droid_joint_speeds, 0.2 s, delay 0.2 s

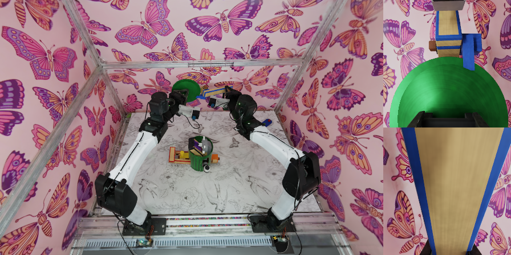R joints 25 101 87 18 13 -85, 528 -104 383, 98 21 5, -2 -12 99, 31. L joints -20 91 89 -2 12 100, 466 94 409, 84 -54 -7, 2 16 -99, 48. Camera -105 73 888, 62 0 -78, -2 -100 -1

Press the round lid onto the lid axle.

[-0.01, 0.14, 0.07, 0.21, 0.04, -0.09, 1.00, -0.01, 0.08, -0.08, 0.31, -0.05, 0.04, 0.97]
